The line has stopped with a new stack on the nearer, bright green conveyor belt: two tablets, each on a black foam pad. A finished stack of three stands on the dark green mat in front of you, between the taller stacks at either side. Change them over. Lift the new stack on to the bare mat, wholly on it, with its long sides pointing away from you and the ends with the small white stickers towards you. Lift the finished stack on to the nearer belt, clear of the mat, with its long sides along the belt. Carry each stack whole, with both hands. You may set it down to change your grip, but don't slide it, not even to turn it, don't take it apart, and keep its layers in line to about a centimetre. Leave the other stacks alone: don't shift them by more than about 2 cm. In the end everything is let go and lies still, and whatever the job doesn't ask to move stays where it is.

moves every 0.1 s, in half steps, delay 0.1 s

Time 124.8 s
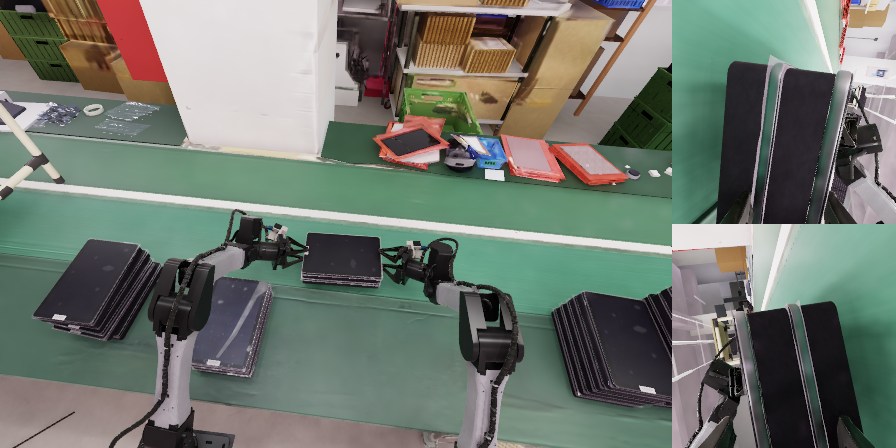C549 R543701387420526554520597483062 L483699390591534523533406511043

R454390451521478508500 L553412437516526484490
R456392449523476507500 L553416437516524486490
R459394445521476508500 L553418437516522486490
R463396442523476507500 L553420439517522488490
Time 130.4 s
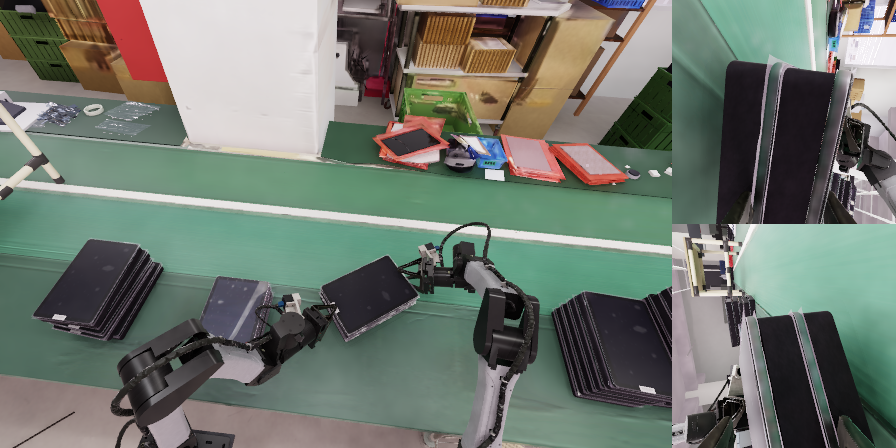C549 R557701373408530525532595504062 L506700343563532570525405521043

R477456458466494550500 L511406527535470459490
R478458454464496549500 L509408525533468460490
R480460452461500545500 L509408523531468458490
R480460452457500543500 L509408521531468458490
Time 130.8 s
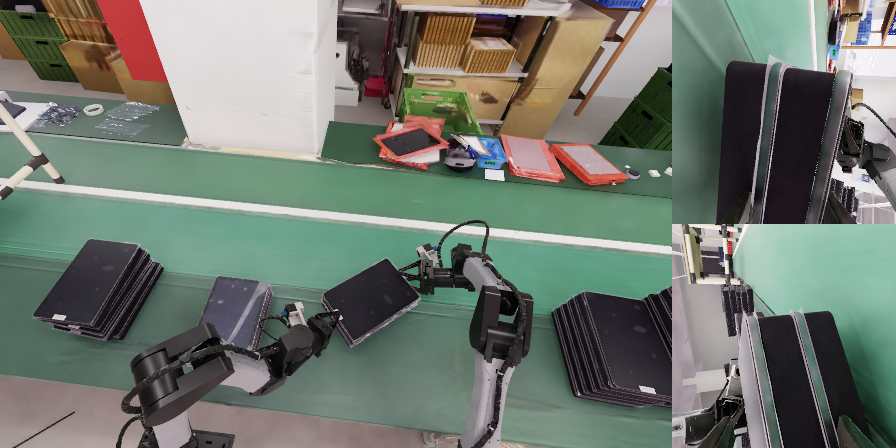C549 R558704372406529519531595508062 L509703338558532575524405521043

R480462452457502541500 L507410523531468458490
R481462456454504540500 L502408530529470458490
R480464452450506540500 L500408532529472458490
R480464452448508538500 L498406536527474458490
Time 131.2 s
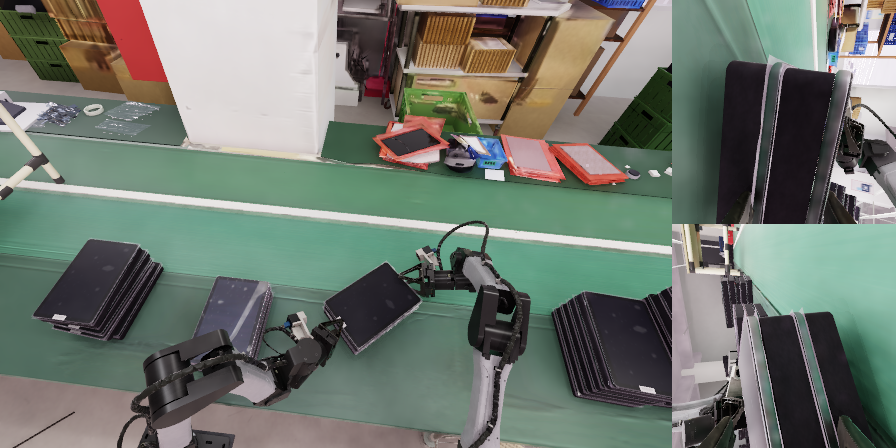C549 R558705370406529516531595511062 L511704335555531578523405521043

R480468452446508537500 L498408536527476460490
R480470454446510537500 L497406541527476460490
R480464452446510537500 L497408541527478460490
R480458452448510536500 L499408540527480460490
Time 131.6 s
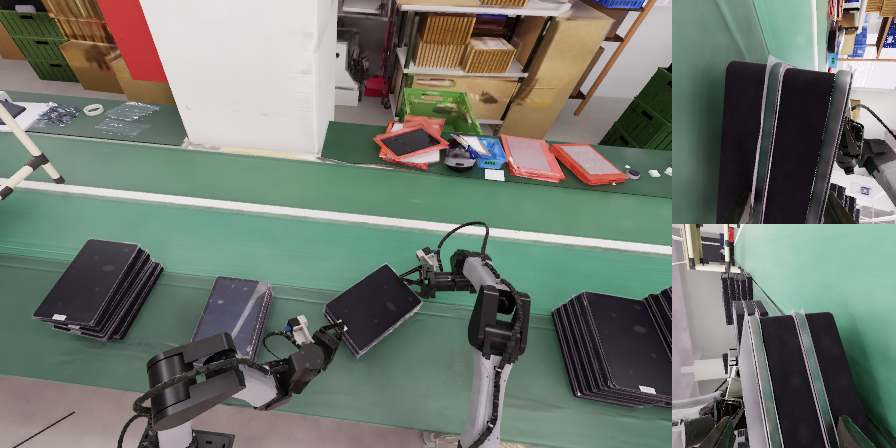C549 R558706369405528515530595511062 L511705333554531578523405522043

R480448454450510536500 L499404540527480460490
R479444456450510536500 L497402545527480460490
R479442458452510536500 L498402547527480460490
R479440460452510536500 L498400549527478460490
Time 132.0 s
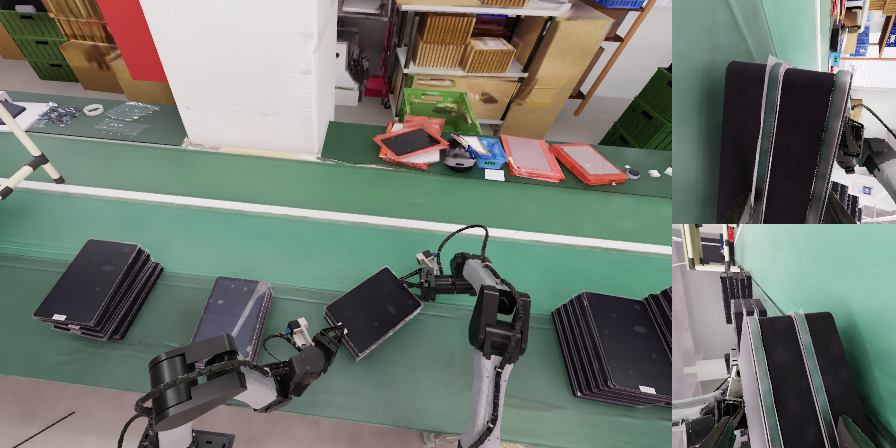C549 R558707368405528515530595510062 L511706332554532578524405522043

R479440462452510536500 L498400549527478460490
R479440462452510536500 L498400549527478460490
R479440462450510536500 L498400549527480458490
R479440462450510536500 L498400549527480458490
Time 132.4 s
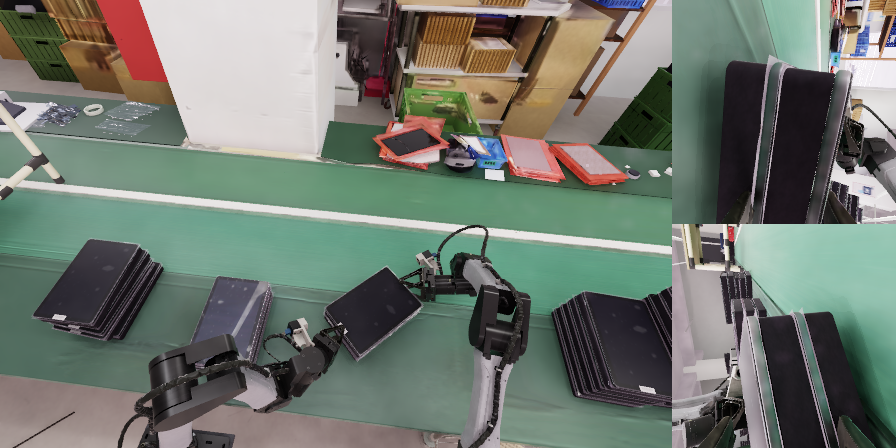C549 R558707367405528515530595510062 L511706332554532578524405522043

R479440462450510536500 L498400549527480458490
R478448464450512538500 L500404548529480458490
R478456468448512540500 L500410548529480458490
R478468470450512540500 L498416549529480458490
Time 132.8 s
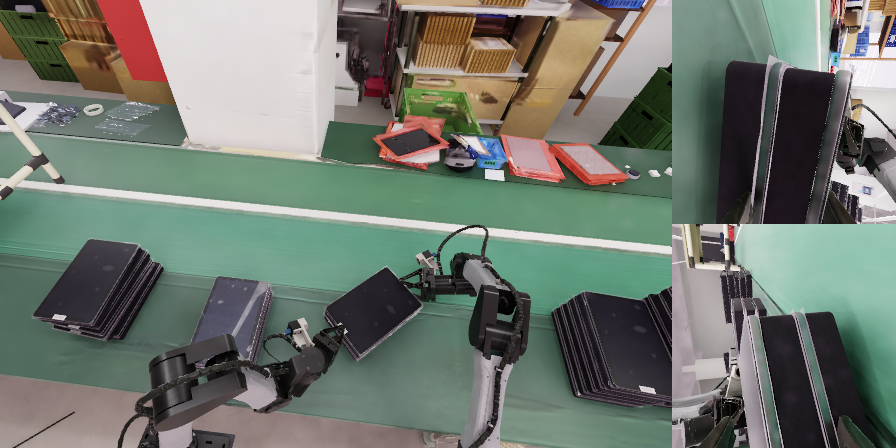C549 R559707367405528515530595511062 L511707332554531578523405522043

R479478472452512540500 L496418549529480458490
R476482471450512540500 L494422549529478460490
R476486471448512540500 L492424549527478460490
R478488466446512539500 L490424550528478462490
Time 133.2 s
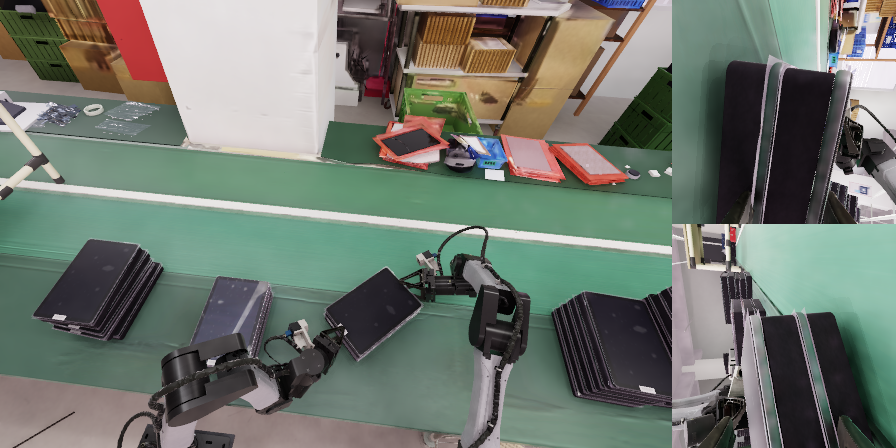C549 R559709368405527516529595513062 L511709332554530579522405521043

R478488464444512539500 L488424550528478464490
R477492462442512537500 L488426548526478467490
R477496460442510535500 L486430548526478469490
R477496460444508533500 L488428548527478471490
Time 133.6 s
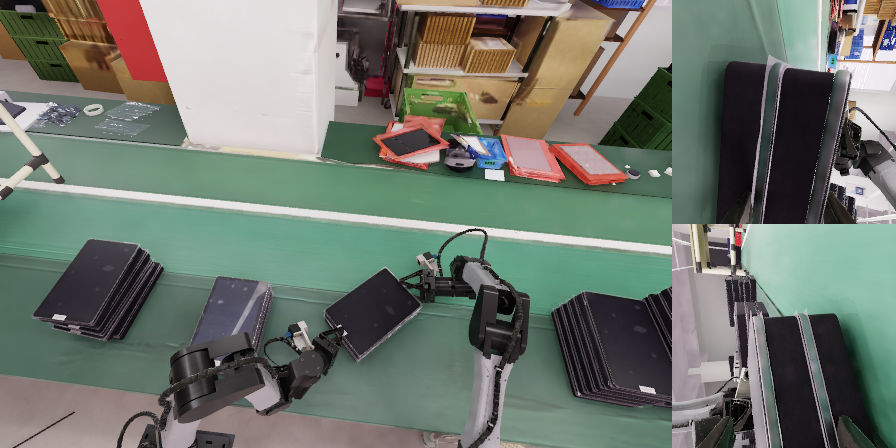C549 R559709368405524517526596511062 L511710332554529579520404522043

R477500458443506529500 L486432548525480473490
R479506456441506527500 L485436546525480475490
R478506454439506528500 L485438544525480477490
R478506454441506527500 L485438546525480477504
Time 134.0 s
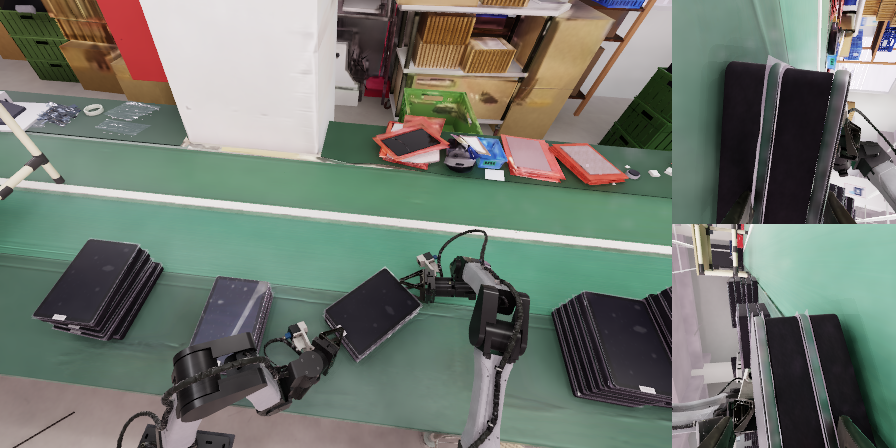C549 R559709368404524518526596510062 L511711332554528579519404522043

R478506454441506527500 L485436546523480477500
R478506454441506527500 L485436544523480477490
R478506454441504527500 L485434544525480477490
R478506454443504527500 L485434546525480477490
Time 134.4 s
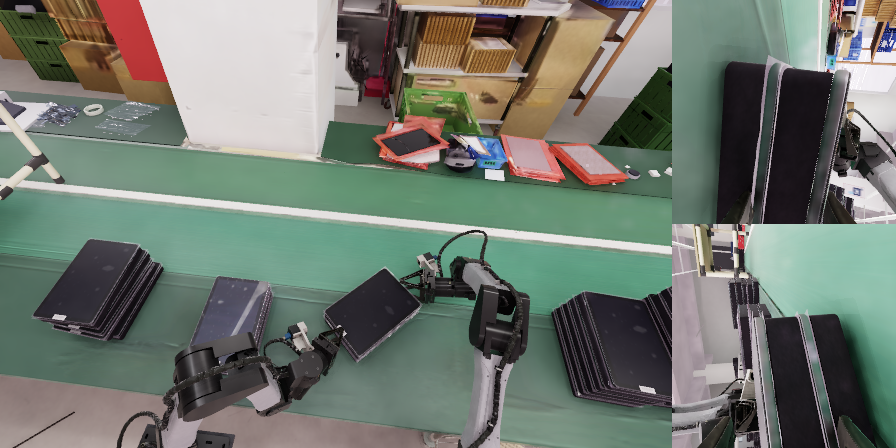C549 R559709368404523518525596509062 L511711332554528579518404522043

R478506454443504527500 L485434546525480477490
R478506454443504525500 L487434546525480477504
R478506454443504525500 L485434546526480479500
R478506454443504525500 L485434546525480477490
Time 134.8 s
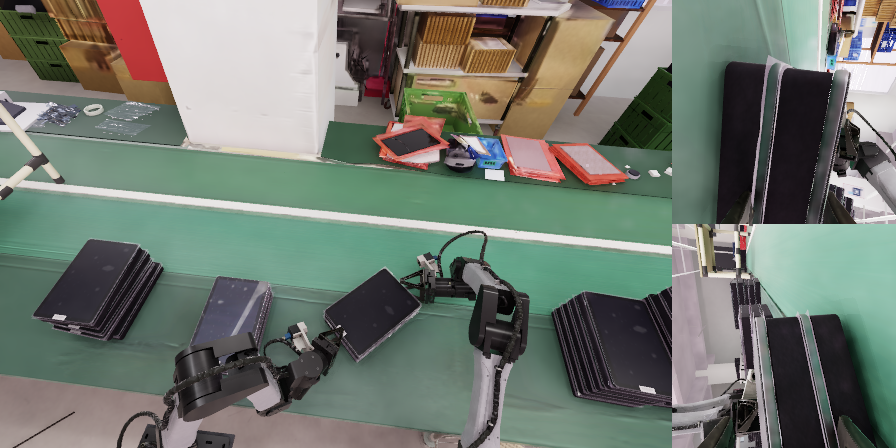C549 R559709368404522518524597509062 L511711332554528579518404522043

R489506461452504520500 L479454543520480485490
R500506468459506515500 L473472540517480494490
R511504476467506510500 L464492537512480501504
R520504483476508505500 L458510535509480509500
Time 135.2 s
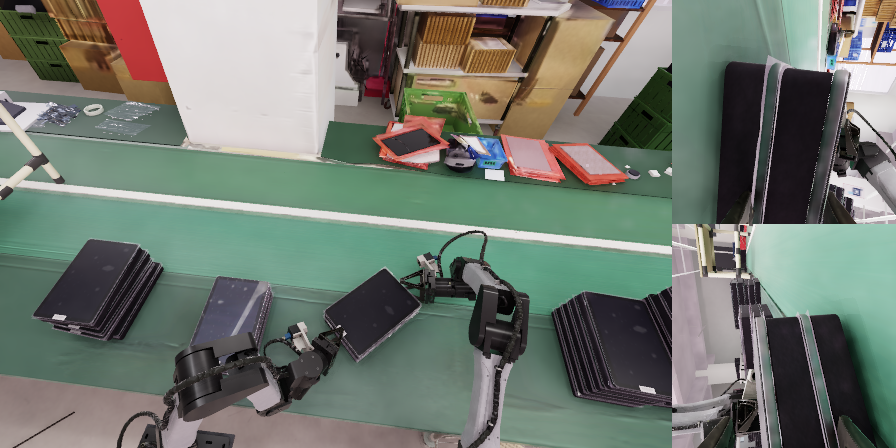C549 R559709368404522518524597509062 L511711332554528579518404522043

R533506490484510502500 L445534529504480520490
R544508495492510499500 L433554526501478528490
R544508495494510499500 L430556525502478530504
R539508489490508499500 L435552526501480528500
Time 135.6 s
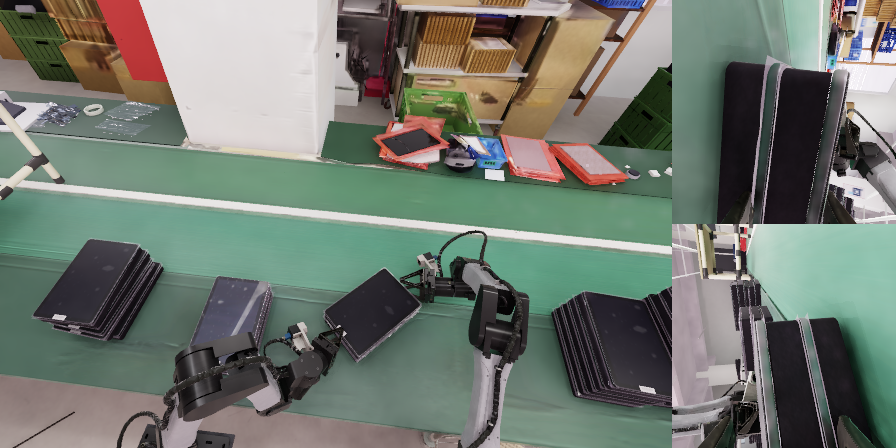C549 R559709369404522519524597509062 L511711332554529579518404522043

R535508486486508502500 L439546526503480526490
R526506485486506502500 L452534522502484518495
R520506485486504502500 L464530520502486514500
R516504484486504502500 L472524517501488510500
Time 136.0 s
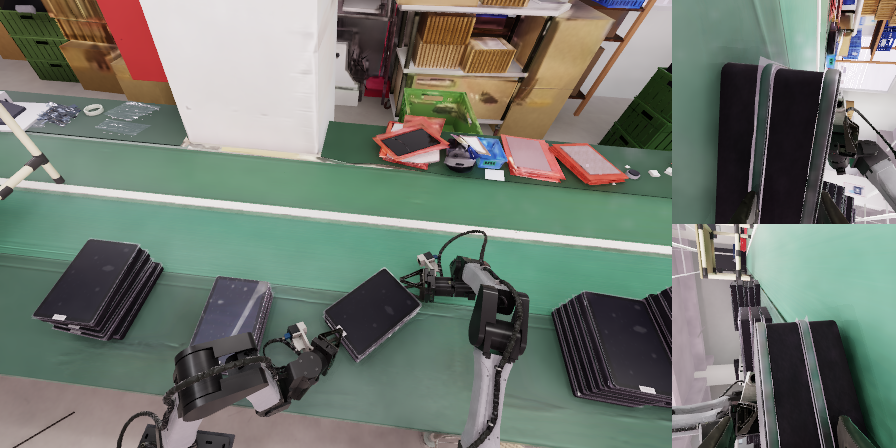C549 R559709369404522519524597510062 L511711332554528579519404521037

R512504484488502501500 L476518517501488508500
R516504486488504501500 L474518519501488508500
R518504486488504501500 L474518519501488508500
R518504486486504502500 L474518519501488508500
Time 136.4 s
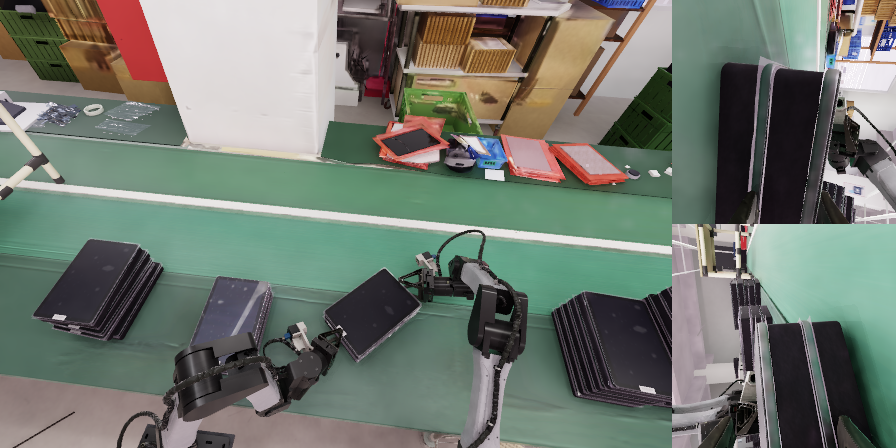C549 R558709369404522518524596511062 L511711332554528579519404521037

R520504483486504502500 L474518521501488508500
R520504483486504502500 L474518521501488508500
R520504483486504502500 L474518519501488508500
R520504483484504502500 L478518515501490508500
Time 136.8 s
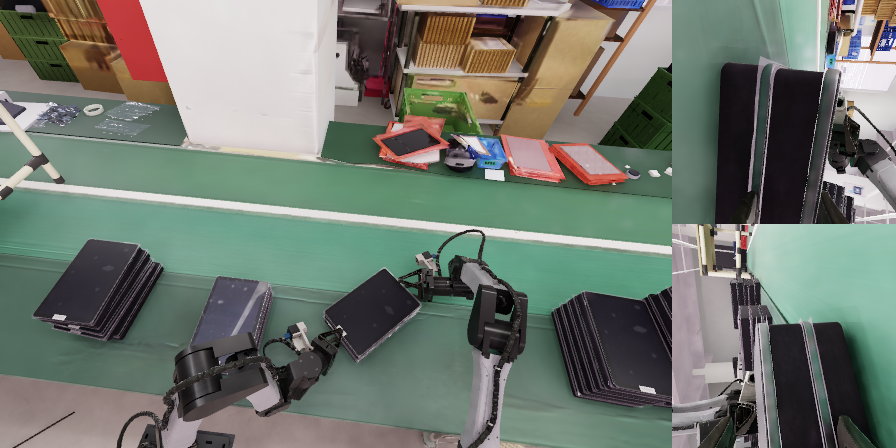C549 R558709369404522518524596512062 L511711332554528579519404521037

R518504486484504502500 L480518515501490508500
R512504486484504502500 L480518515501490508507
R509506489486502502500 L481516512501492508507
R505506491488502501500 L481518512499492508500
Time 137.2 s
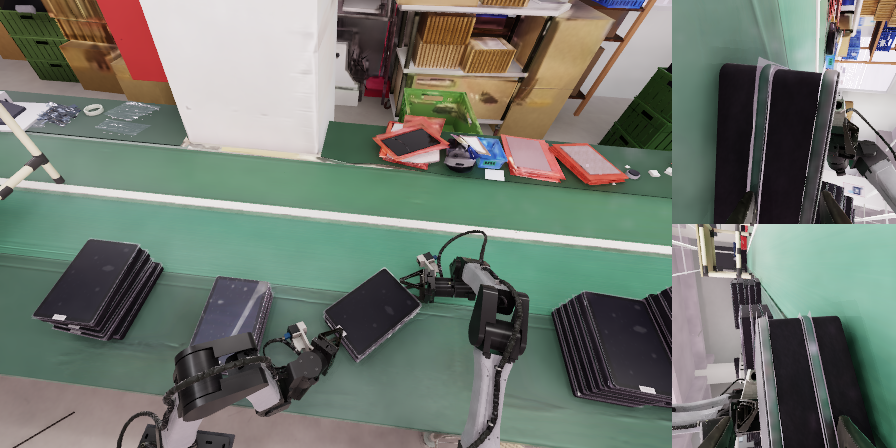C549 R559709368404522518524597509062 L510710332554527580518404521043

R503506494490502501500 L483520508499492508500
R502506496494502501500 L485518506499494508500
R500504496 L490514501499498506500
R500504498 L494512499
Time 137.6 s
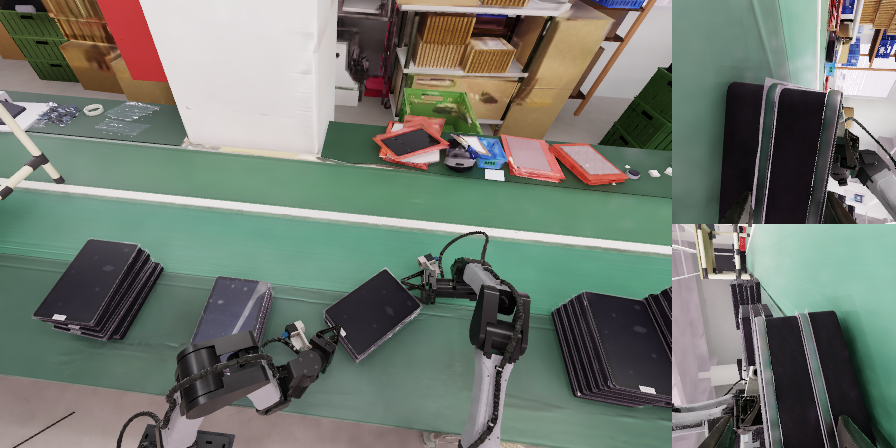C549 R560709367404522518523597506062 L509711334551528581519404521043

L494512497
L494510497
L496510497
L496510498
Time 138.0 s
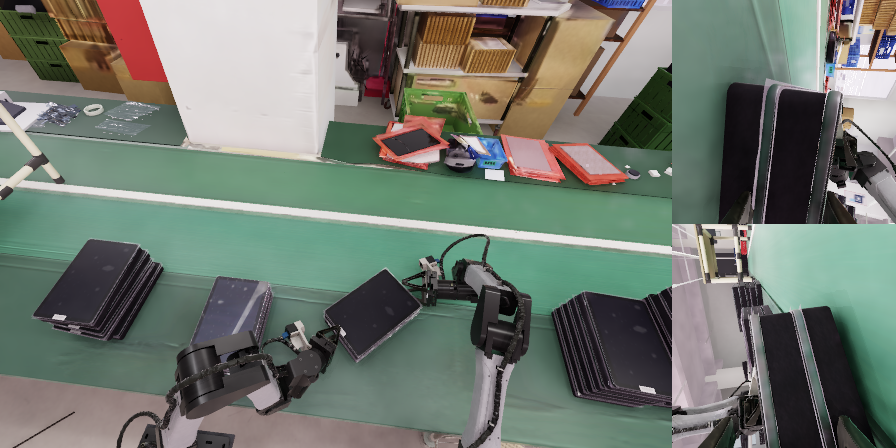C549 R560709367404522519522597502062 L509711334551528581519404521043

R498500502506498497500 L496510497499500506509
R498500502506498497500 L496510498499500506509
L496506498500500504505
hold
